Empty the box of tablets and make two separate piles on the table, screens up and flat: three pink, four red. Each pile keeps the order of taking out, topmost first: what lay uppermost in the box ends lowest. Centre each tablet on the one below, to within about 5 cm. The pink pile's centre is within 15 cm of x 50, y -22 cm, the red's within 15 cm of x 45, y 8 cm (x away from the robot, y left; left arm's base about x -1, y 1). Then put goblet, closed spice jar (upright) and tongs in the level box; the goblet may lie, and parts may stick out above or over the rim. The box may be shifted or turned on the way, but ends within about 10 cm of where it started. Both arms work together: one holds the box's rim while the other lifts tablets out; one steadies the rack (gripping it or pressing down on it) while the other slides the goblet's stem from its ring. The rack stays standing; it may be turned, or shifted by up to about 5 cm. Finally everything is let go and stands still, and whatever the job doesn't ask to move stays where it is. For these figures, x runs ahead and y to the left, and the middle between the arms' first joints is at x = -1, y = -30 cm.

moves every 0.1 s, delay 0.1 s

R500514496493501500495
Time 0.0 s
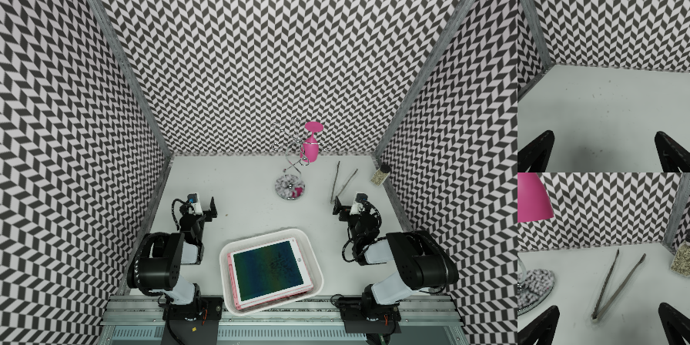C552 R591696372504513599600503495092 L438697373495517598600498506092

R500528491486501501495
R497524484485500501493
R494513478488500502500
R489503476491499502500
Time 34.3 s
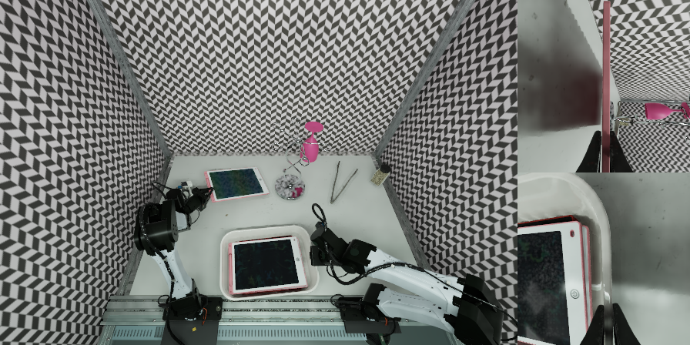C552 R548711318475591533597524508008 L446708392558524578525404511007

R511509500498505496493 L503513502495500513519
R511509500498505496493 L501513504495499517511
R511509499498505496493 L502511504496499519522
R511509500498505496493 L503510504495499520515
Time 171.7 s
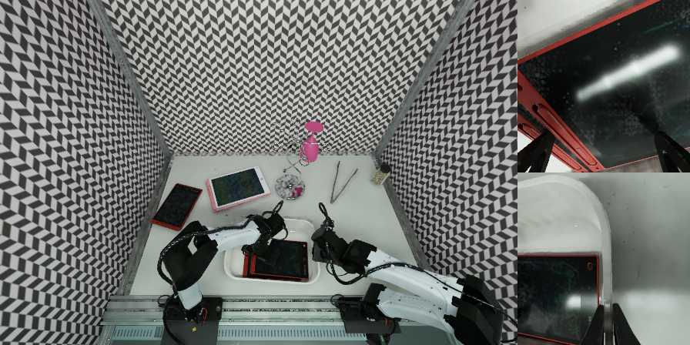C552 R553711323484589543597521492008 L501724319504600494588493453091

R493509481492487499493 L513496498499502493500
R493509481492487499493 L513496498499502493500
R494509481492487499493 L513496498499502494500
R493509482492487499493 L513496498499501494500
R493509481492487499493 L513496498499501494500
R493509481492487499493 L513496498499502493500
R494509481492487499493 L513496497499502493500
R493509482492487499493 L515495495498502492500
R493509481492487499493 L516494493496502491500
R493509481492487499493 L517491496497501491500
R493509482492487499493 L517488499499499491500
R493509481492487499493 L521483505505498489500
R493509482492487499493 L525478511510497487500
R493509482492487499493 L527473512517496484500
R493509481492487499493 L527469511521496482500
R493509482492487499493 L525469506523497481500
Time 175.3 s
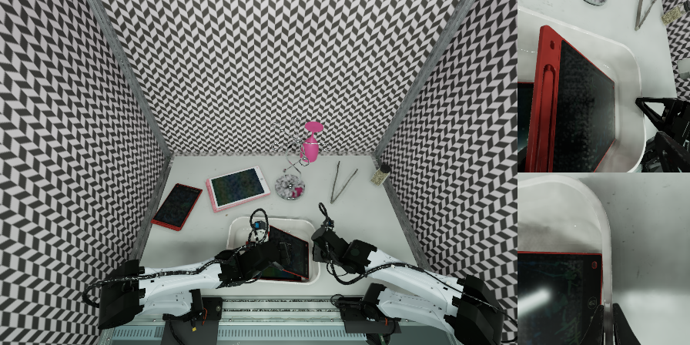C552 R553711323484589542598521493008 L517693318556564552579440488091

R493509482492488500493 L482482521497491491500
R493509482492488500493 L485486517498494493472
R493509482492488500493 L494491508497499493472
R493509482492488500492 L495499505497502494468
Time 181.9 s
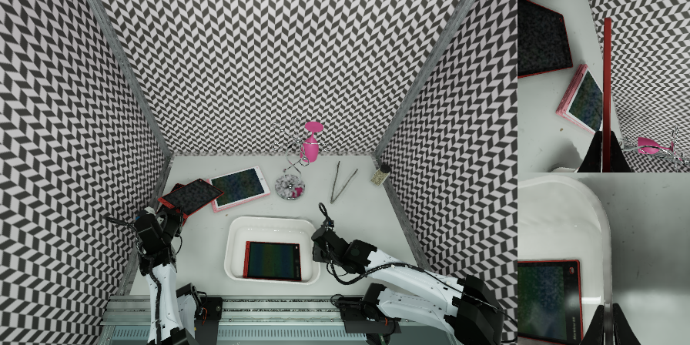C552 R553711323484589543598521493008 L424679353504537593524410535005

R493509482492488500493 L459504517506483498495
R493509482492488500493 L458506517507483498495
R493509482492488500493 L466506514506486498495
R493509482492488500493 L470512512507487499495
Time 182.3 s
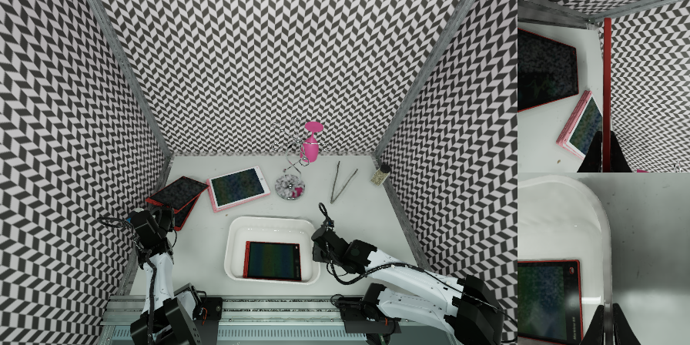C552 R553711323484589543598521493008 L411683358488537592515409538005

R493509482492488500493 L472515511508489500495
R493509482492488500493 L477525509508491500495
R493509482492488500493 L483529507508494500495
R493509482492488500492 L491516505508496501495
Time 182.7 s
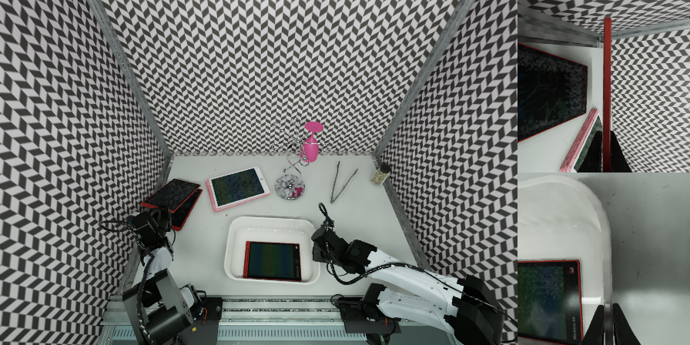C552 R553711323484589543598521493008 L404691361480536591510408539005

R493509482492488500493 L495507505510498502495
R493509482492488500493 L497501504511499503495
R493509482492488500493 L499506503509500502495
R493509482492488500493 L500509501507500501495
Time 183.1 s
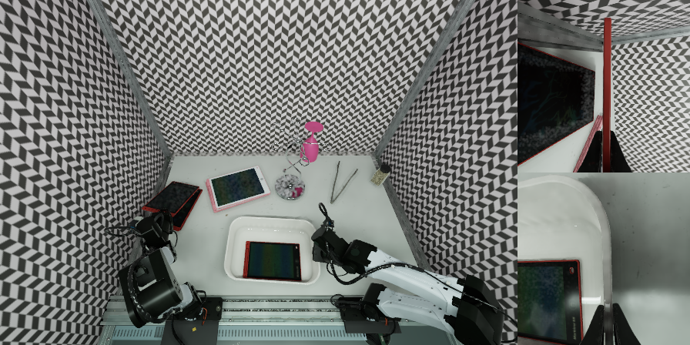C552 R553711323484589543598521493008 L402699362477534591509407536005

R493509482492488500493 L500505501506500501495
R493509482492488500493 L500499501506500501495
R493509482492488500493 L501499500505500501495
R493509482492488500493 L502502498503500499495
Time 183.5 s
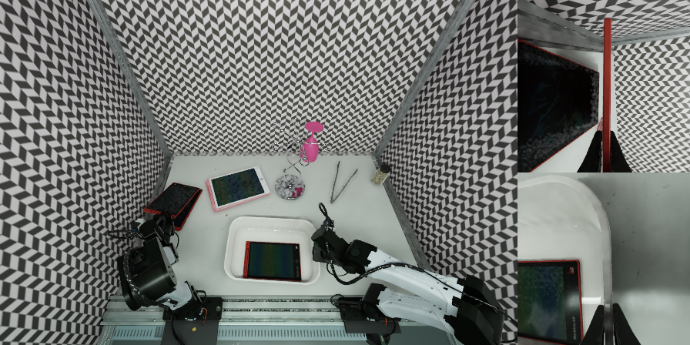C552 R553711323484589543598521493008 L401703362476531592510407534005

R493509482492488500493 L503507497
R493509482492488500493 L504510496499500497495
R493509482492488500492 L504511496499500497495
R493509482492488500493 L504509496
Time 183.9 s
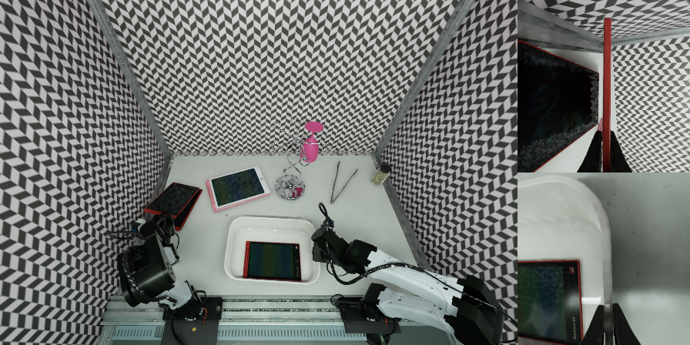C552 R553711323484589543598521493008 L401704362476531592510406534005

R493509482492488500492 L504508496
R493509482492488500493 L504506497
R493509482492488500493 L503504497
R493509482492488500493 L503504497
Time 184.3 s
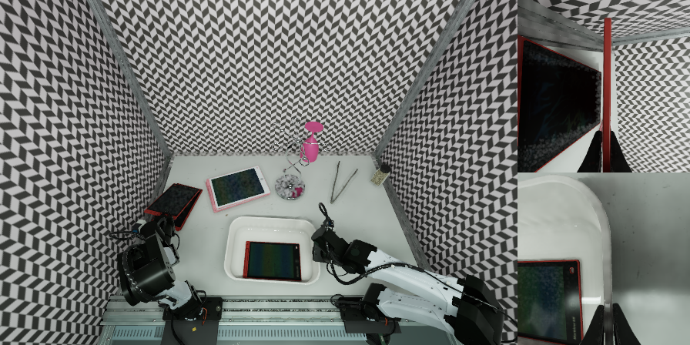C552 R553711323484589543598521493008 L402705362476532592509407535005

R493509482492488500492 L503504498
R493509482492488500493 L502503498
R493509482492488500493 L501501499
R493509482492488500493
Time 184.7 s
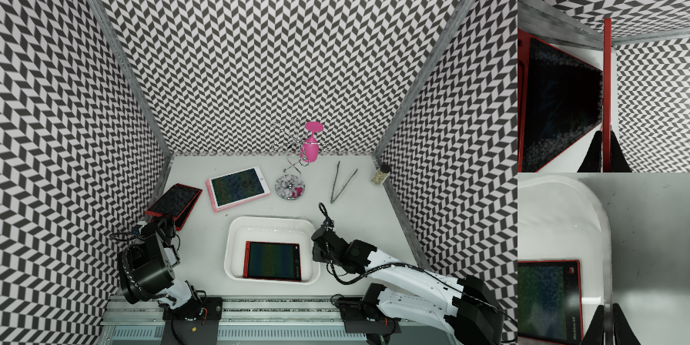C552 R553711323484589543598521493008 L402706361476532592508407535005

R493509482492488500493
R493509482492488500493
R493509482492488500493
R493509482492488500493
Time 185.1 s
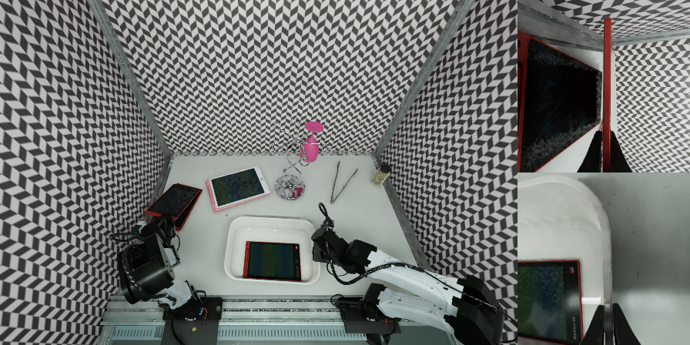C552 R553711323484589543597521493008 L402706361476531592508406534005

R493509482492488500493
R493509481492488500493
R493509482492488500493
R493509482492488500493
R493509482492488500493
R493509482492488500493
R493509482492488500493
R493509482492488500493 L501505501496500501514
R493509482492488500493 L501509502492500502509
R493509482492488500493 L501513503489500503521
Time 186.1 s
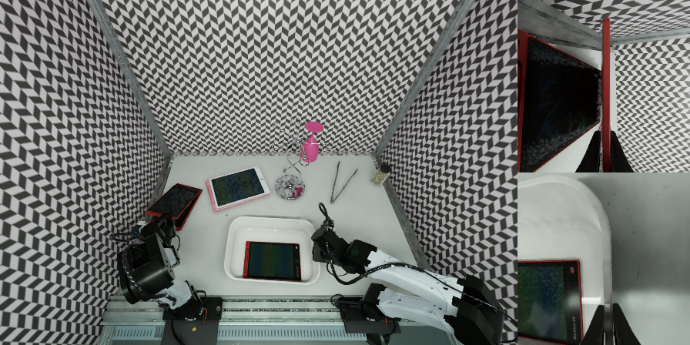C552 R553711323484589543597521493008 L402706361477532592508406535011

R493509481492488500493 L500513504486500504512
R493509482492488500493 L500512505486500505521
R493509482492488499493 L500513504485500505514
R493509482492488500493 L500515502484499505521
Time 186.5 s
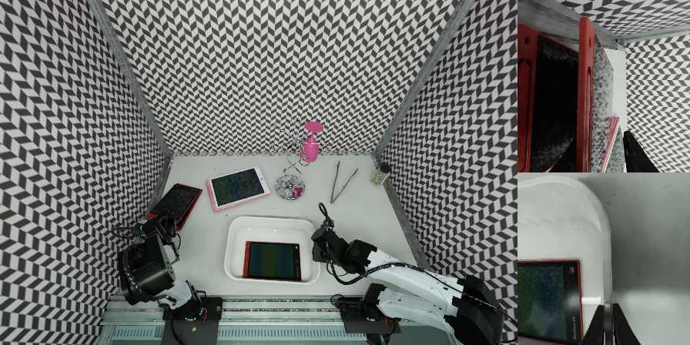C552 R553711323484589543597521493008 L402709363477540589510410543037

R493509481492488500493 L501516501484499505514
R493509481492488499492 L498511490486499505512
R493509482492488499493 L494507480489499504505
R493509482492488500493 L492492473492499504513
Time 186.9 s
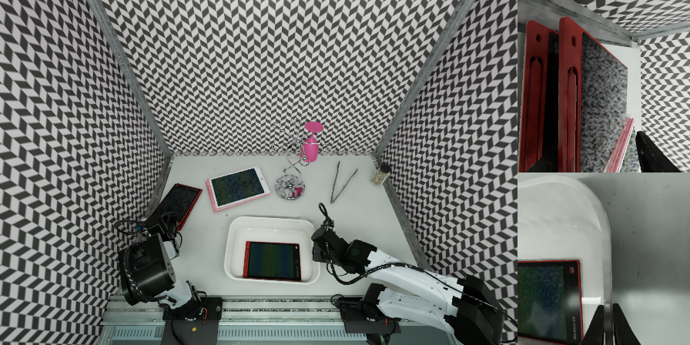C552 R553711323484589543597521493008 L403713363476549584513416553058

R493509482492488499493 L492482468493500502510
R493509482492488499493 L497466473493501501527
R493509482492488499493 L502456478493502499522
R493509482492488500493 L519462495488509498511
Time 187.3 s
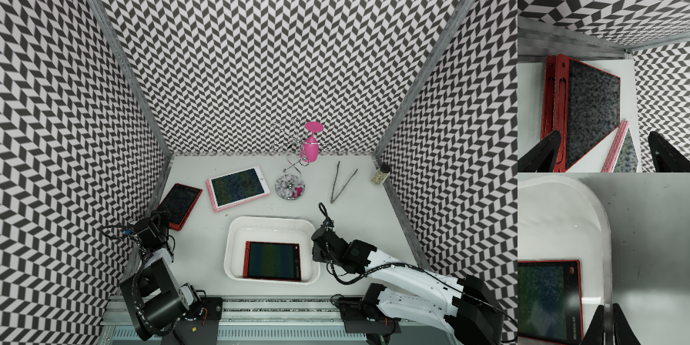C552 R553711323484589543597521493008 L398704356471548583515417553080

R493509482492488499493 L533476504483515497500
R493509482492488499493 L546501506478519497500
R493509482492488499493 L554516504476521497500
R493509482492488499493 L542521497479516498500
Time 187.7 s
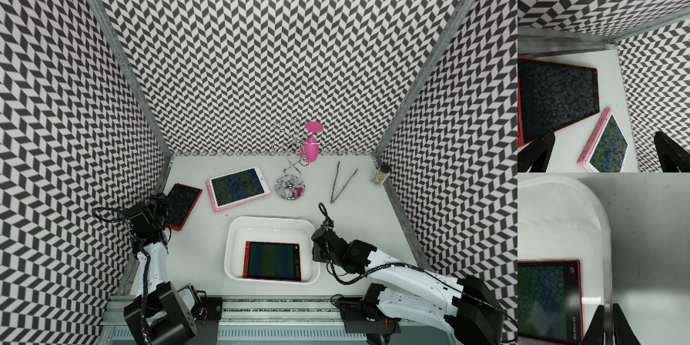C552 R553711323484589543597521493008 L405686360480550584525419554090

R493509482492488499493 L540518496480516500500
R493509481492488499493 L541513496482517502500
R493509482492488499493 L535509497485515502500
R493509482492488499493 L535509495485515504500
